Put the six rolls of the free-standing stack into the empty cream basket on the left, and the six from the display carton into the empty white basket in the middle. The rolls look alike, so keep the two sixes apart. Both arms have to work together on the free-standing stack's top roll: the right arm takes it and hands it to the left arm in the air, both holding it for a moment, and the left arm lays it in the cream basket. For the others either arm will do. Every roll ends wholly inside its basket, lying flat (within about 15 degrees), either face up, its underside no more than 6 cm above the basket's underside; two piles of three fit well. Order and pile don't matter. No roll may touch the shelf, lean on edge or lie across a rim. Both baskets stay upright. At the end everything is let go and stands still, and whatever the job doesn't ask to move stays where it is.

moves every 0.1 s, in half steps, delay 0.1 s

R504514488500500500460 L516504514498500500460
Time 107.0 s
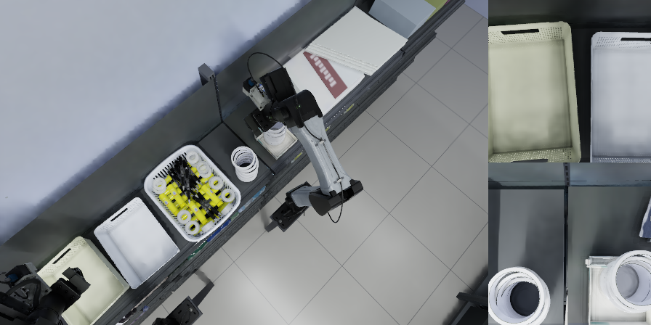C572 R512697348466587535573501568092 L383695229467586539573498568092

R505526478500498500460 L532508529498500498460
R510548459502496500460 L563518553493498493481
R514558443506494503477 L586522568487494490500
R514580427506490503488 L597526576484488488500
R512592425504490503500 L588528577482482487500
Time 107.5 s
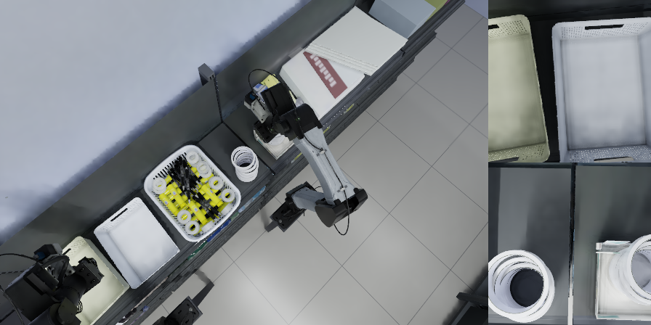C572 R514708341466588533571501570031 L397698240475590537579497561053

R504598438502492502500 L560514561489478494500
R500596456502494502500 L540500546496478499500
R493574481 L515490520501480504500
R490554497 L501486508505484505500
R491524507 L494486501505488505500
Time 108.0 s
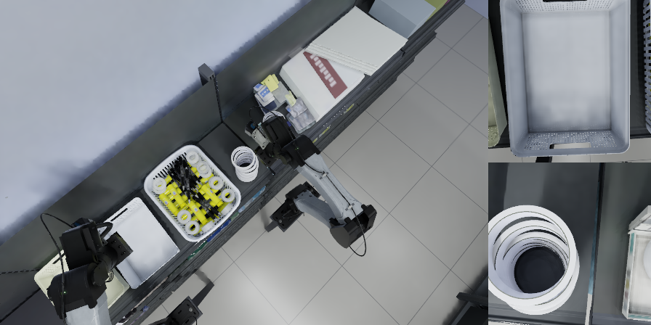C572 R514729331463587531567501575031 L410703251479594527575498566053

R497508504 L494486501503492505500
R497498504 L494486501503496505500
R497498504 L496486501503498505500
R497498504 L498490502
R497498504 L498492500
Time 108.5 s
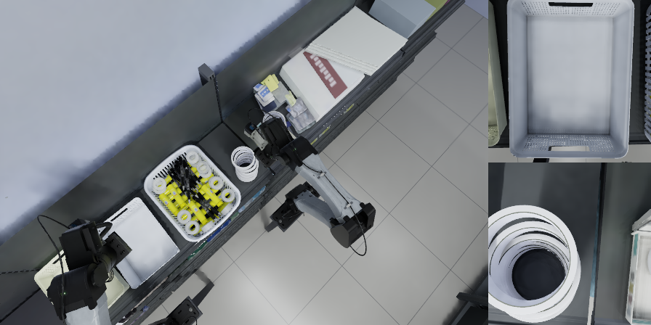C572 R514731331463587532567501574031 L409702251477593527574498568053

R498498500 L500496500
hold
hold
hold
hold
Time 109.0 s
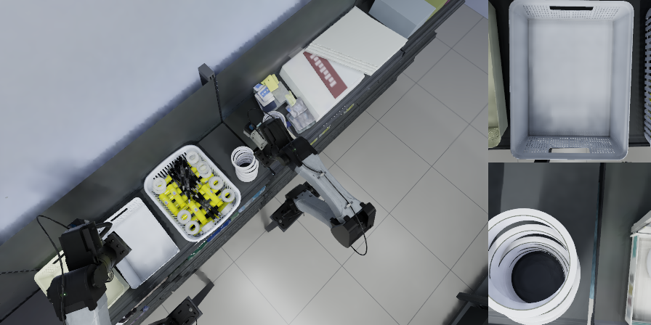C572 R513730331463587532567501574031 L409702252476593528573499568053

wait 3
R493514507
R486528512498500498500
R475552523
R467570532495502495500
R472574526495502495500
R479568519495502495500
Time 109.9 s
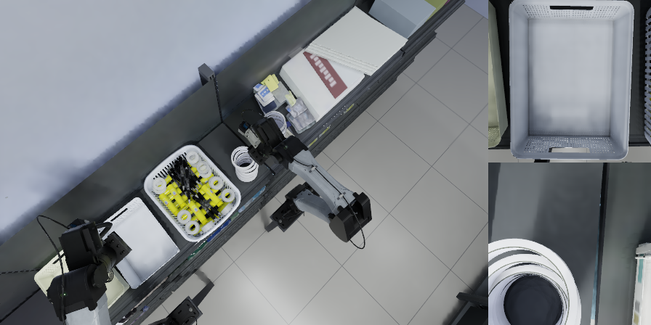C572 R507740337462586533567501574031 L409702251476593528573499568053

R486550514
R488538513498502498500
R493522507
R500514502
R502508500
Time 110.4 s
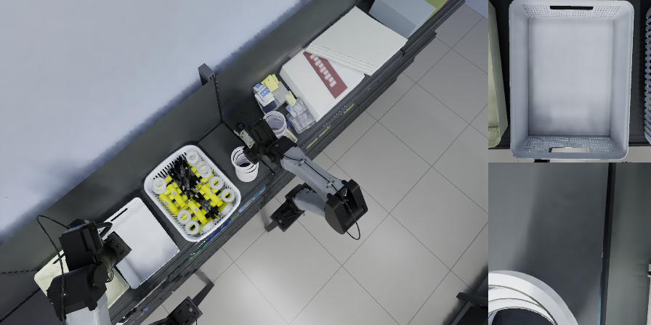C572 R505746339463586534567500574031 L409702251476593528573499568053

R502506500
R500506500
R500506500
R500504500
hold
hold
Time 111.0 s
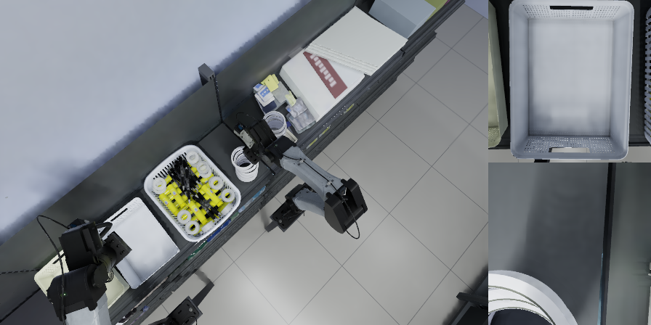C572 R505747339463587533568500574031 L409702251476593528573499568053

hold
hold
R500500500500500500470 L508504513505500495500
R500500500500500500470 L516508528507500491500
R493480509503500505490 L526508544521500477500
R485460518509500507492 L531510555531498464500
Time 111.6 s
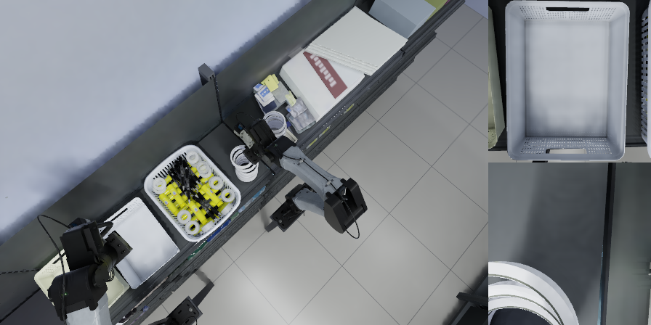C572 R505747339464587533568500574009 L410701255478592532574494567053

R470432514506500513492 L535514551535500452500
R455406508503500519492 L538510544538500447500
R435414489483500532492 L539502540542500445500
R421436471466500544492 L543498538544502443500
R412464448449500549492 L543500536542504441500
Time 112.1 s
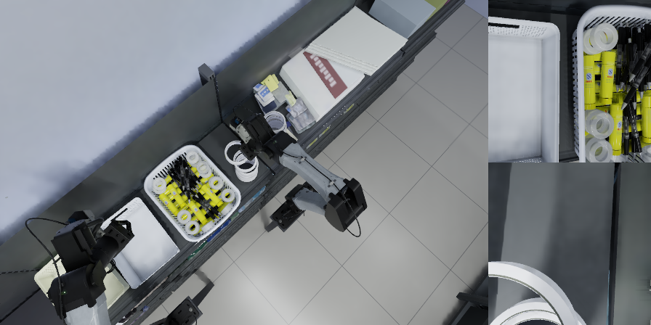C572 R497737340455584530568510573009 L415702266501583556567458561053

R405472430438498554492 L543502536542504441500
R395470425436500558492 L542502534541504439500
R394472423434500557492 L542502530541506439500
R396480417432500557492 L539502526541506439500
R401492414426500552492 L539502522539506439500
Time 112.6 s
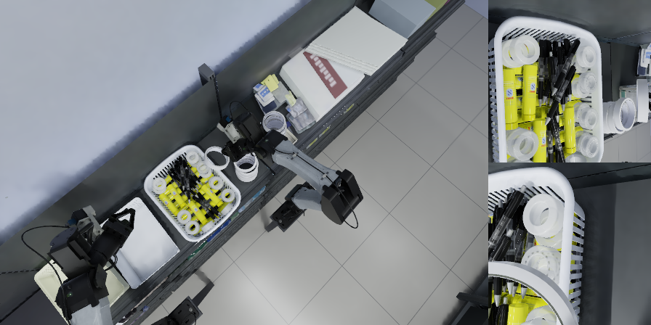C572 R477733329427568506556555562009 L419703276523557579549423541053

R407494413425498548492 L538504517534506440500
R411494415425498544492 L535506513528508441500
R422496421428498539492 L529510506524508445500
R429500428431498531492 L526514504519506448500
R436502435434498525492 L524514501517506452500
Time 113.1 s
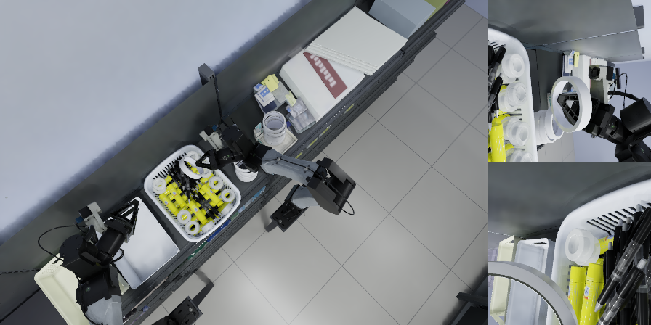C572 R456729317407533487526588539009 L423702283536525590527405515053

R437502441436498524492 L520516501512506455500
R435502445438498522492 L520522503510508457500
R432504448440500522492 L519532509508508457500
R437506459450502513492 L520546515499506462500
R441508472459504504492 L525550522492506467500
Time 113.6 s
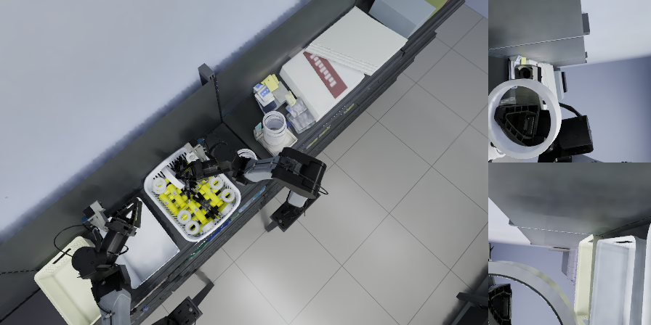C572 R441727304403505476502599510009 L425701285541501591508400497053

R459498492474506500492 L516538514491504477500
R471478506487506506492 L507528505492502485500
R484472512497506508492 L500520500493498491500
R486476510501504508492 L498518498497498495500
R489478509503502506492 L498518498
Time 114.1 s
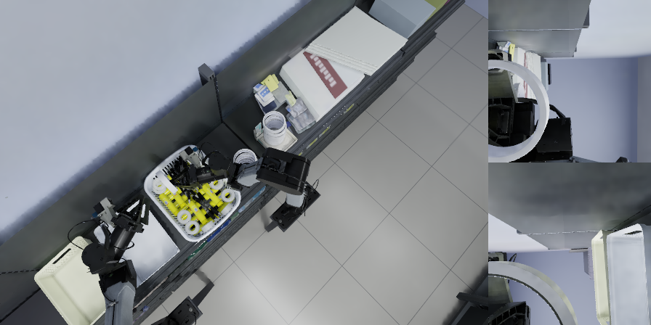C572 R437729302402504478505600498009 L427704287543499590499400499053

R489478507503502506492 L498518498
R491482505 L498516500
R495490503 L498510500
R498494502 L500504500
hold
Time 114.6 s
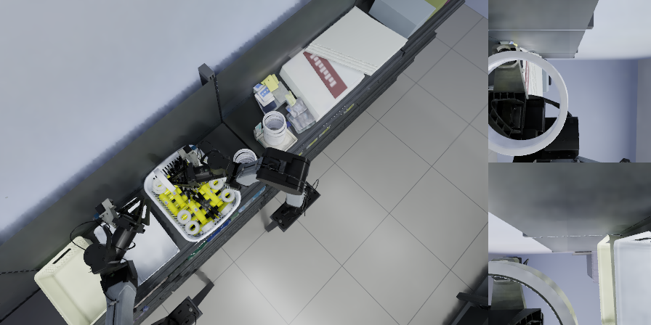C572 R436727303402502479502600498009 L427706287543500591498400501053

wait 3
L504502515
L508504531
L518504561500498498500
L523492582
L523476584508494501500
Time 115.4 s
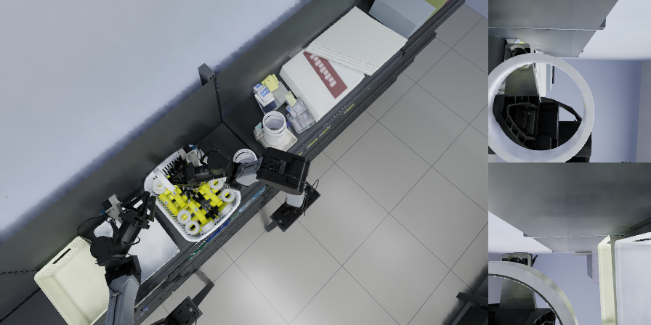C572 R436727303402502479502600499009 L431711294544502590497400504053

L518472573508492503500
L512470556508492503500
L508470545508494503500
L500472530506496501500
L497474520506496501500
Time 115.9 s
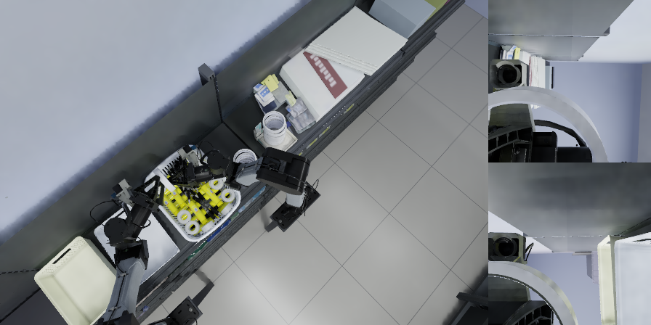C572 R436727303402502479502600499009 L435711304542502591497400503053

L496474514506498501500
L498474512506498503500
L499472510506500503500
L499472510506500503500
L499480508
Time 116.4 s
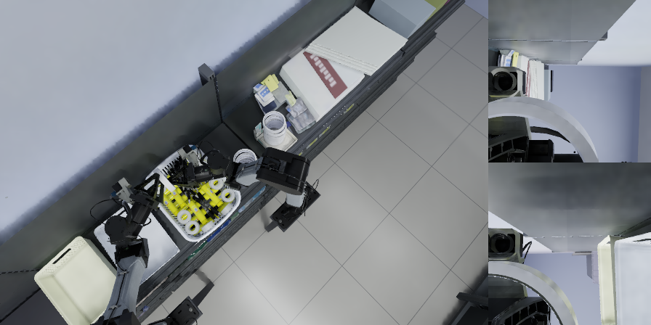C572 R436727303402502479502600499009 L435709305541500591497400501053

L499492504
L502498500
L500498500
hold
hold
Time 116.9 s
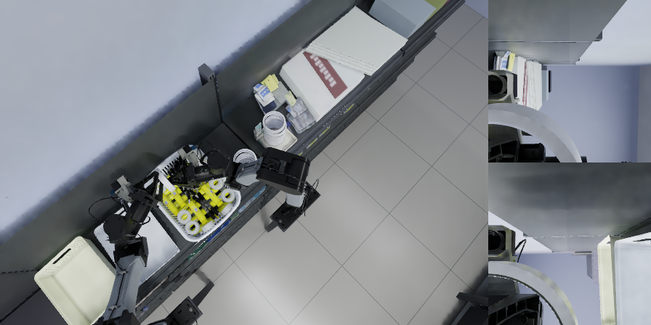C572 R436727303402502479502600499009 L435708306541500591497400501053

hold
hold
hold
L500500500502500500460
L500498500502500500460
L500500500502500500468
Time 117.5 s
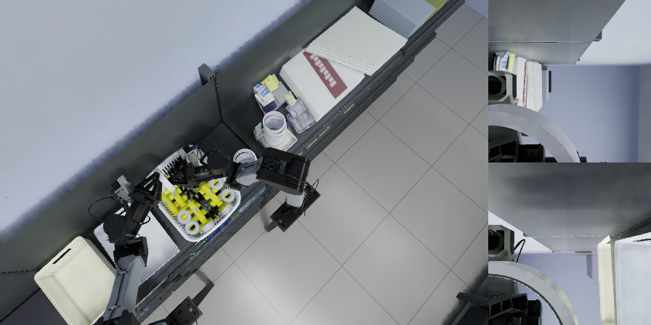C572 R436727303402502479502600499009 L435708306541500591498400501014

L500498500502500500486
L500500500502500500491
L500500500502500502491
L500500500502500502491
hold
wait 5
